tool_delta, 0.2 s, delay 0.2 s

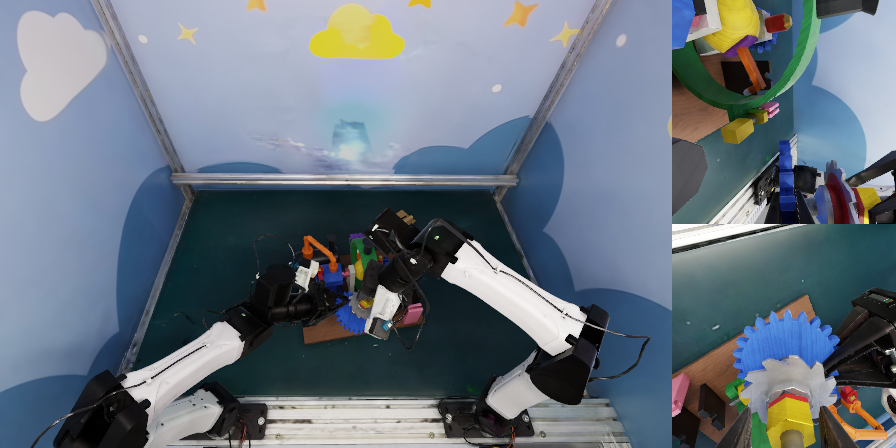R 83 645 324, -39 92 0, -89 -37 25, 43. L 26 694 343, 88 37 29, 38 -92 0, 8. Camera 879, 1 77 64, 100 -2 0

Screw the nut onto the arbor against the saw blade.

R501502498500500495498 L500500500500500500492
